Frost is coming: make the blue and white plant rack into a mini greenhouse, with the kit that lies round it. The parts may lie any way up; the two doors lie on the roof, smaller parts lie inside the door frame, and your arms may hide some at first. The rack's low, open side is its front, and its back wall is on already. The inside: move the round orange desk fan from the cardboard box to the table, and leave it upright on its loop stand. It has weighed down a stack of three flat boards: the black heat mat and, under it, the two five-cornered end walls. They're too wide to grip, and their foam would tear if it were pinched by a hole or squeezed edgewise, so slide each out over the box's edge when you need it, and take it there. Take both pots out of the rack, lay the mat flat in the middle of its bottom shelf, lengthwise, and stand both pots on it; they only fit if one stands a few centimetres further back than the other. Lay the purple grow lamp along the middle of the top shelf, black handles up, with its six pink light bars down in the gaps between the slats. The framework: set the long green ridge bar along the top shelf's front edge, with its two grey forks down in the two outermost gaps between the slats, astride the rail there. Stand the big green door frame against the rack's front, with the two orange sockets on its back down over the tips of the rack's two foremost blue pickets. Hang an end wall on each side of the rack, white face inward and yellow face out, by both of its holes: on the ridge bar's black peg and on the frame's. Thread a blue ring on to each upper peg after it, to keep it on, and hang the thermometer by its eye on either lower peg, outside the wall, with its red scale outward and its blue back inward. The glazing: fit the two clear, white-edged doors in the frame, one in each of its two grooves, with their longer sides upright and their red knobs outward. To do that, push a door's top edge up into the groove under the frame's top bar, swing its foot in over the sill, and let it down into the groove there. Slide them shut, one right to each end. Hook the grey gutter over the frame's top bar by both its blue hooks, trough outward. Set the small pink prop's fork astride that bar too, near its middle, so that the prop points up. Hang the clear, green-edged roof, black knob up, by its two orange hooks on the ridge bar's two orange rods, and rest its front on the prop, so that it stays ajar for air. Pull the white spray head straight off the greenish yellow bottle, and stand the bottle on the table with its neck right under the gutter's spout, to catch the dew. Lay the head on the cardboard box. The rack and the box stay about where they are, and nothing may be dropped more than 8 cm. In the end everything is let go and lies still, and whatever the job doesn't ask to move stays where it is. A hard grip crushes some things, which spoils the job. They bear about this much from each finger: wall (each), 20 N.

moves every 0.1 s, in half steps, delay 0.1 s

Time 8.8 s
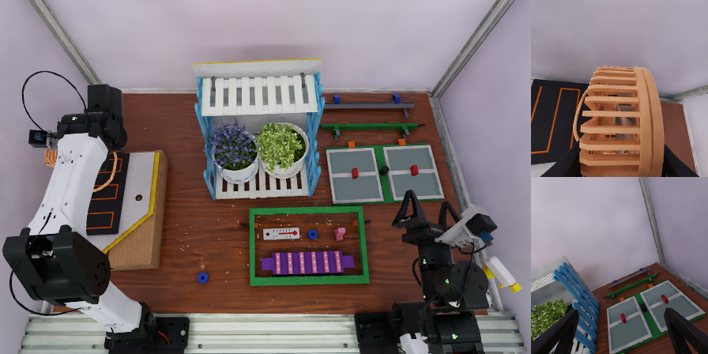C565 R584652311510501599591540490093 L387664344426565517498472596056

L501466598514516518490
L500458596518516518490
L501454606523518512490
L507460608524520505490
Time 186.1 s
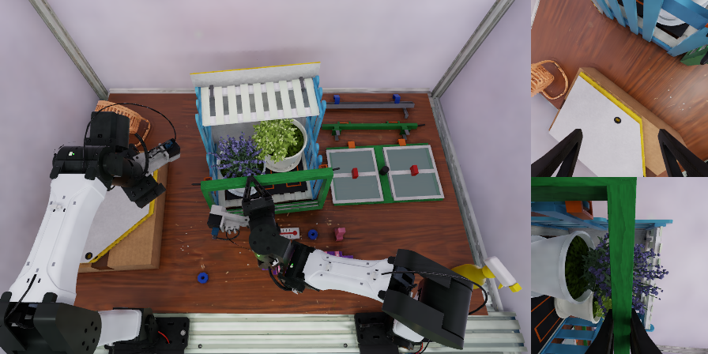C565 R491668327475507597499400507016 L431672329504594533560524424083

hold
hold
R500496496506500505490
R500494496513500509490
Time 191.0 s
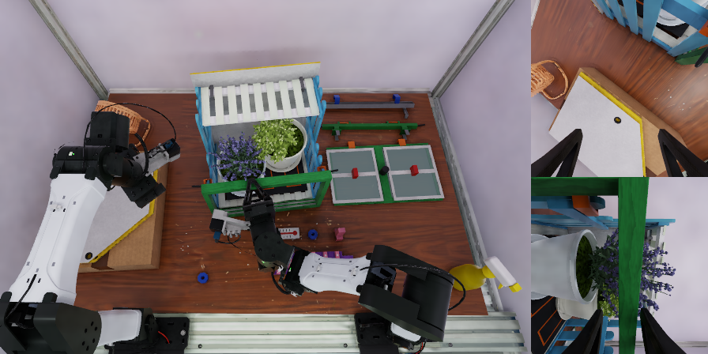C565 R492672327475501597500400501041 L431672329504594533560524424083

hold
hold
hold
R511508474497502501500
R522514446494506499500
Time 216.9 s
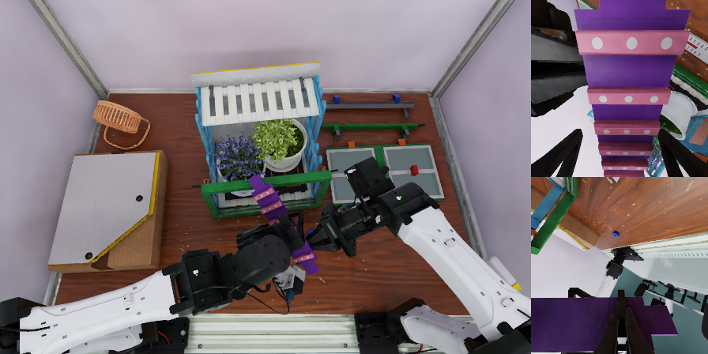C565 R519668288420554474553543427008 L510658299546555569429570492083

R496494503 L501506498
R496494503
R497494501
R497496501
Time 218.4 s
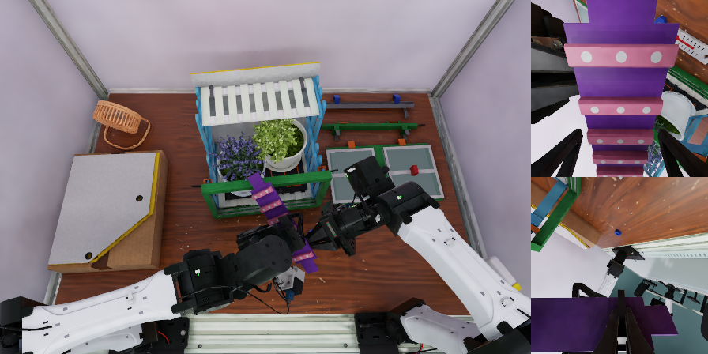C565 R519667289420553474553544428008 L510659299546556569428569492083

R504506502504500497493 L445458448499492502500
R508498520518500495493 L453450459501492498500
R513488533533502492493 L462446464502494496500
R515476546545502491493 L477452475504496493500
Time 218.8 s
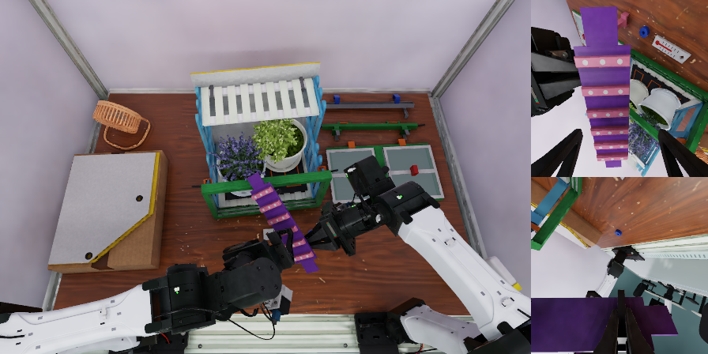C565 R519666289420554475553547430008 L504656289545559567425566492083

R519472552553504488493 L488458483503496490500
R524468552555506487493 L494466495503496490500
R524464550558506486493 L500468500503496490500
R525460553558506486493 L499472502503496490500
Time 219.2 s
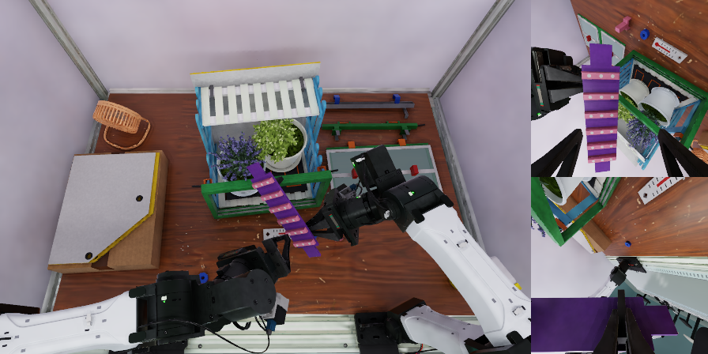C565 R520661296421560487555560441008 L503653286546559566426567493083

R525460557559506484493 L499472502503496490500
R524462559560506483493 L499472502503496490500
R524464556561506481493 L499472502503496490500
R523462558562506479493 L499472502503496490500
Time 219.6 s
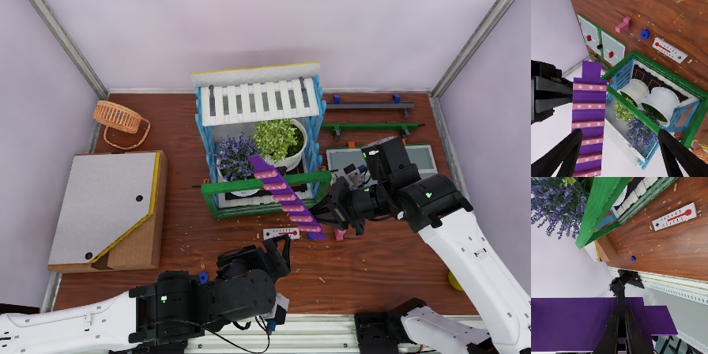C565 R522655301423564501557569455008 L503653286546559566426567493083

R521460562562506479493 L499474502504496493500
R519458565563506480493 L498482504503496495500
R516458566564504478493 L499492502
R514456567562504477493
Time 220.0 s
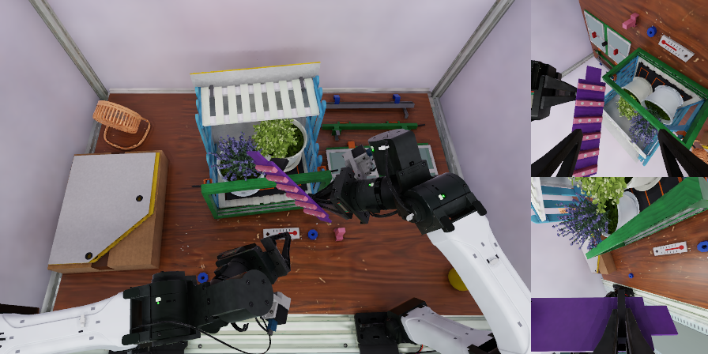C565 R525650309430569519564572474008 L503649286548556568429570493083

R510452570565506476493
R508450575565506476493
R505454580564506478493
R502450586565508476493
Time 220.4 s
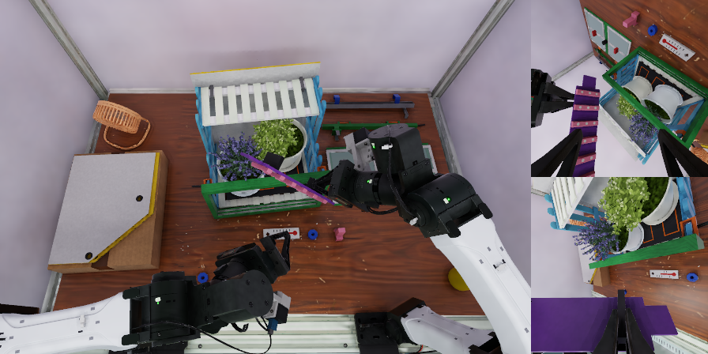C565 R525645315436569534571570494008 L503649286547556568429570492083

R500448591565508476493
R496440594567508477493
R494434598569510478493
R493426599571512479493
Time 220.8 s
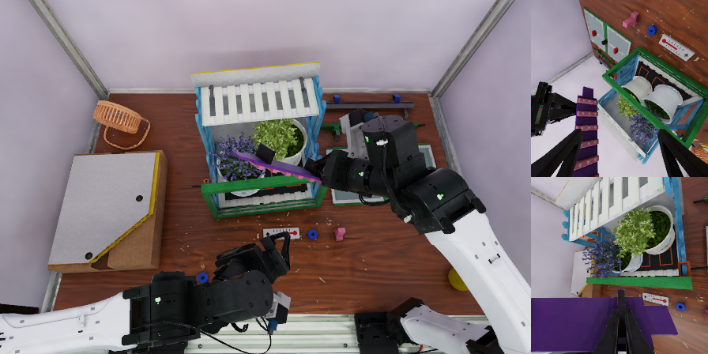C565 R524641324442565549579561512008 L503649286547556568429570492083

R492422603571514479493
R494416606570518481493
R495412609570520481493
R494412611570524481493
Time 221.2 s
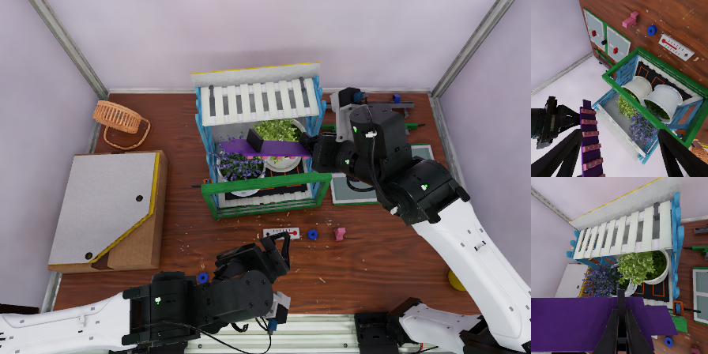C565 R521635335449557565585546526008 L503649286547556568429570492083

R496410612570528481493
R502424586555526489493
R506428588553530488493
R508426593553534488493
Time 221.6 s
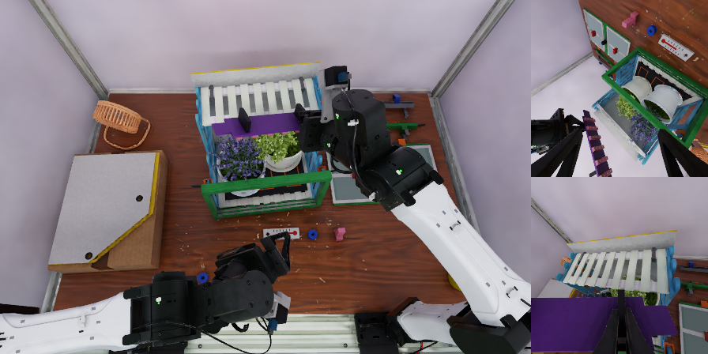C565 R518631348458546578591529531008 L503649286547556568428569492083

R500436605553538484493
R496450607549542482493
R499466589541538485493
R503470571534536490493
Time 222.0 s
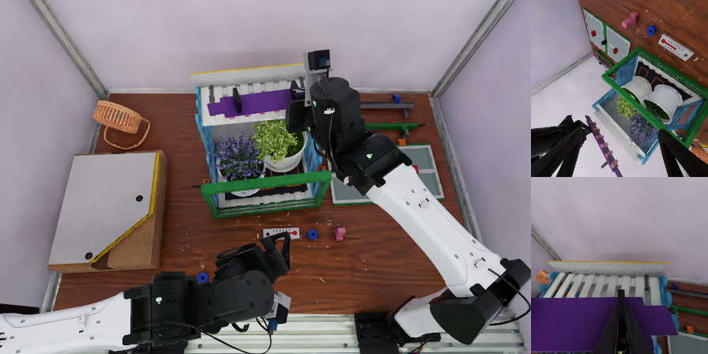C565 R514630361471537588596512526008 L503649286547556568428569492083

R506462556533532496493
R503452553533532501493
R498462539530524506493
R498474526524518510493
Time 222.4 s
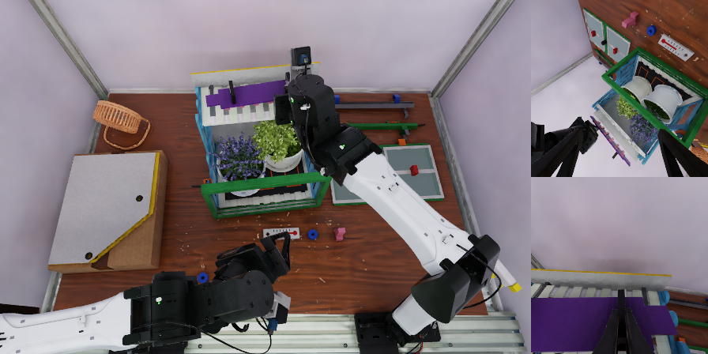C565 R512633368481533592598502520008 L503649286547556568428569492083

R500482513520514510493
R504492511515514510493
R506502510513514506493
R509506509511514505493
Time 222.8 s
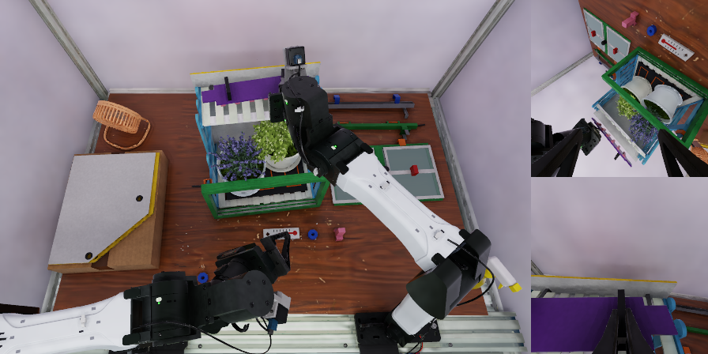C565 R510632370482528594598501519008 L503649286547556568428569492083

R511506510511516505493
R509506509511516505493
R509504509511516505493
R509504509508514506493
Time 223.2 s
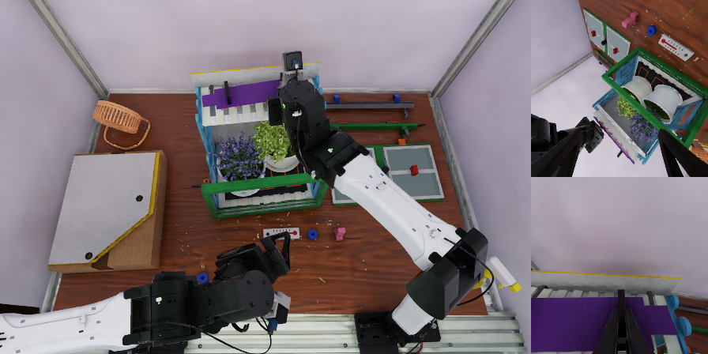C565 R509635370482529594598500519008 L503649286547556568428569492083

R513500511508514506493
R513496511510514507493
R513496509510514507493
R513496509510514507493
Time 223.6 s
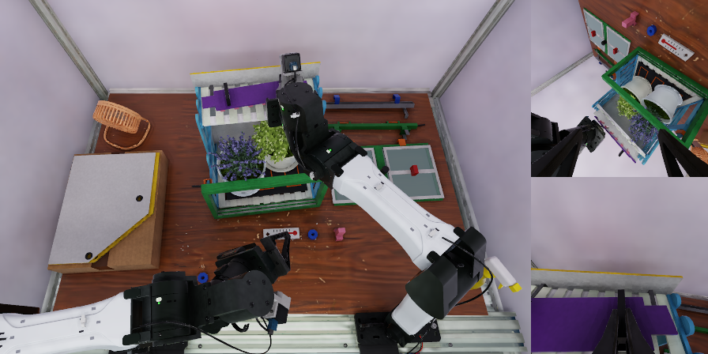C565 R509636370482529594598499519008 L503649286547556568428569492083

R513492509510514507493
R513490509510514507493
R512488508510514507493
R508488506508510506493
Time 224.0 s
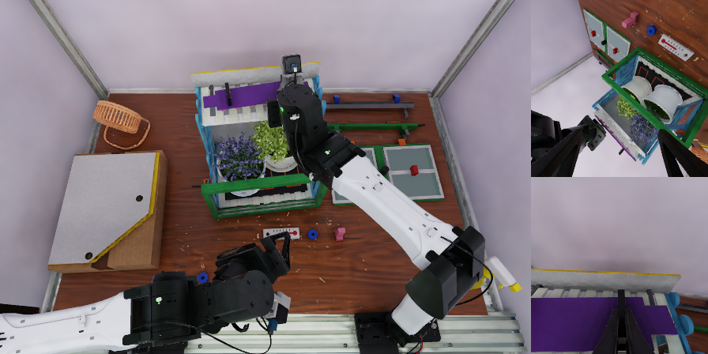C565 R510637371485528595599499516008 L503649286547556568428569492083

R504490504505506507493
R503494504502504505493
hold
hold
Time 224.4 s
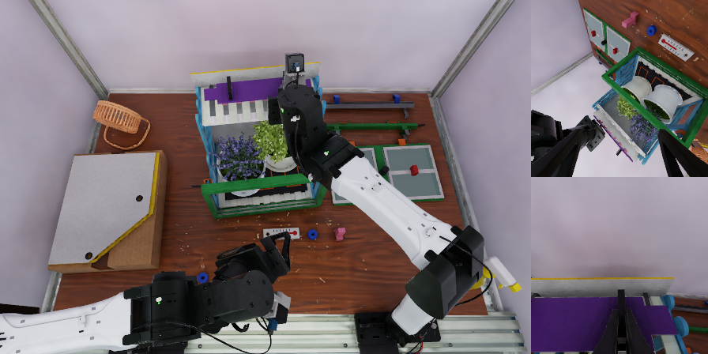C565 R511635371488524596599501512008 L503649286547556568428569492083

hold
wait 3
R498502499504498500493
R498504499506500501493
R499512497506500501493
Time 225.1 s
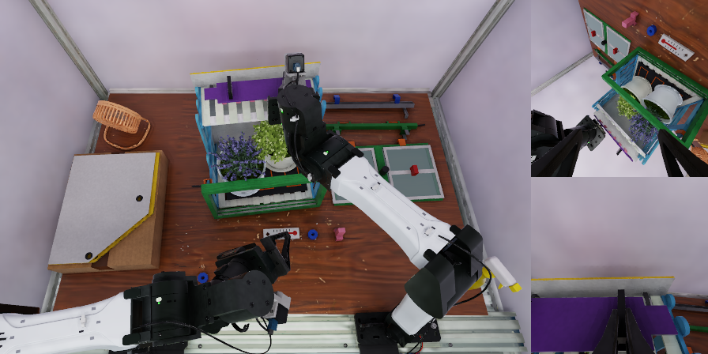C565 R511636371488524596599502512008 L503649286547556568428569492083

R500512496
R503508495503500499493
R504504493
R504504493504500497493
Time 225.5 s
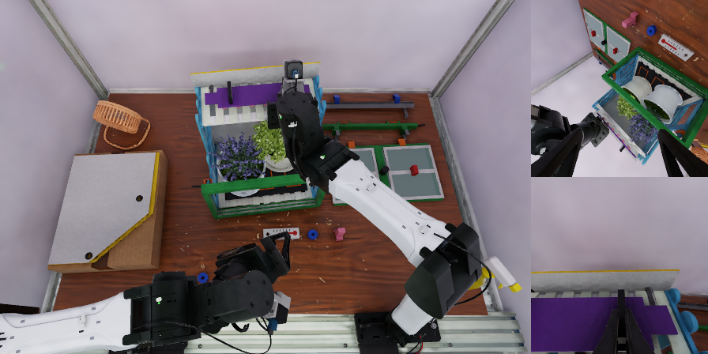C565 R510640371488524596599502512008 L503649286547556568428569492083

R504502493
R504494493
R504486496
R504486496
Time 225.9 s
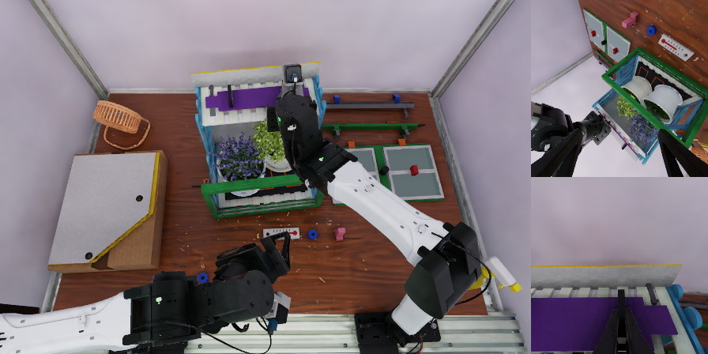C565 R510642371488525596599501512008 L503649286547556568428569492083

R505486494
R505486494
R504484496
R504482496
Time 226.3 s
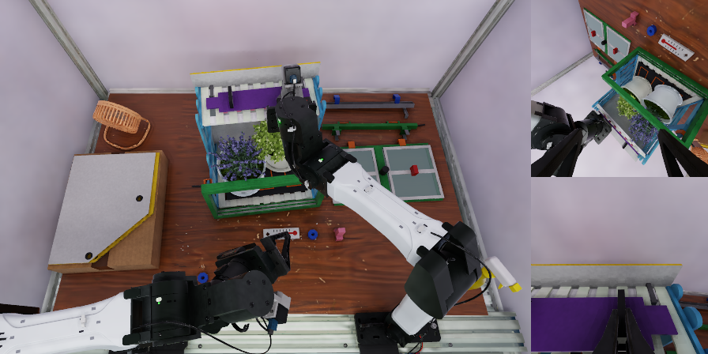C565 R510642371489524596599500512008 L503649286547556568428569492083

R504484496
R502490496
hold
R499506502
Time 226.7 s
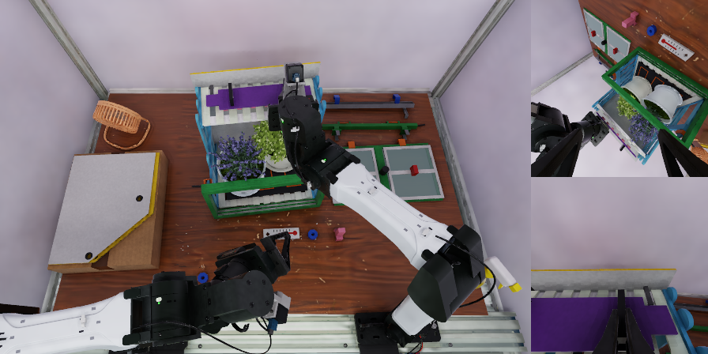C565 R511639370488522597599501512008 L503649286547556568428569492083

R499506502
R499506502
R499506502
R497506501
R499506502
R499506502
R499506502
R499506502
R499506502
R499506502
R499506502
R499506502
R499506502
R499506502
R499510502
R499514502500500500493
R499520502
R497526501
R497522501
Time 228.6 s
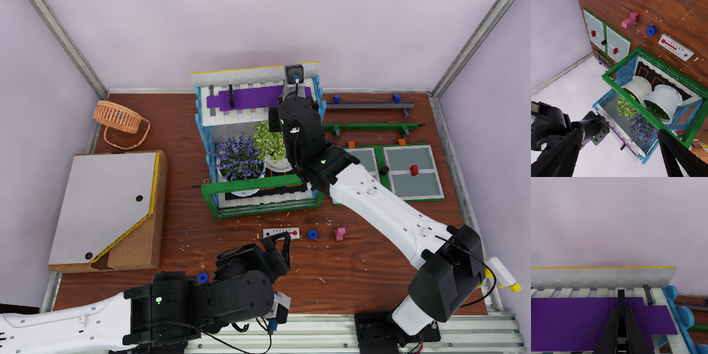C565 R511641370488523597599500512008 L503649286547556568428569492083

R496510503
R498504504
R498502504
R498504504
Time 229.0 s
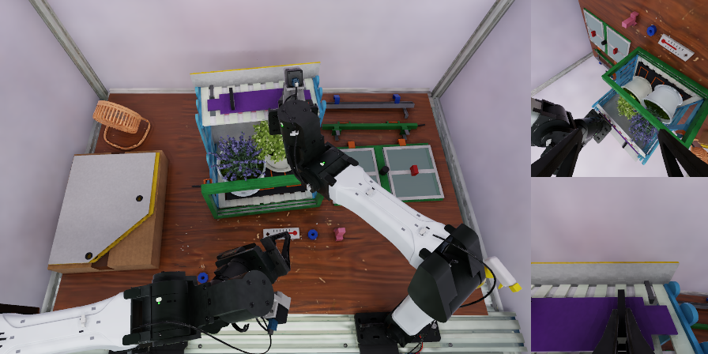C565 R511643370488523597599500512008 L503649286547556568428569492083

R498504504
R498504504
R498502504
hold
R499504502
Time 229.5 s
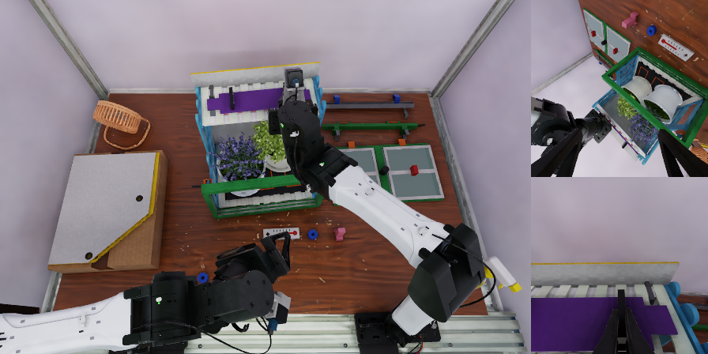C565 R511643370488523597599501512008 L503649286547556568428569492083

R499504502
hold
hold
hold
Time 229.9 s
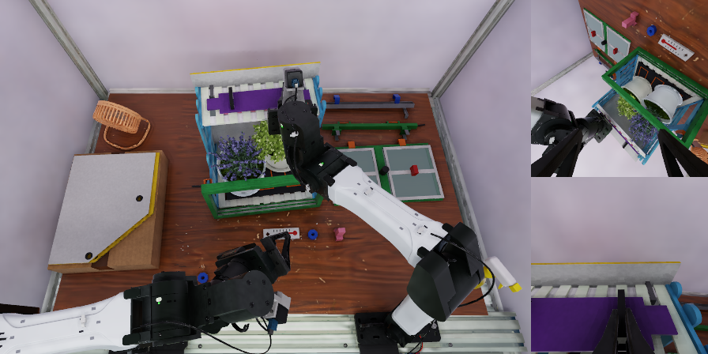C565 R511643371488522597599501512008 L503649286547556568428569492083

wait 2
R501498498498500499527
R501500498498500499527
R501500498498500499520
hold
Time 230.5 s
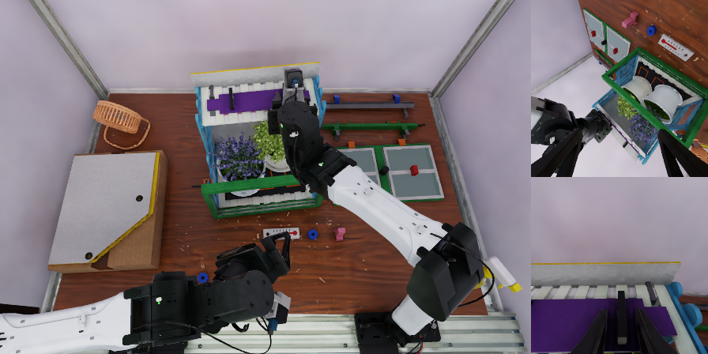C565 R511643371488522597599501512032 L503649286547556568428569492083

hold
hold
hold
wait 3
R500496500
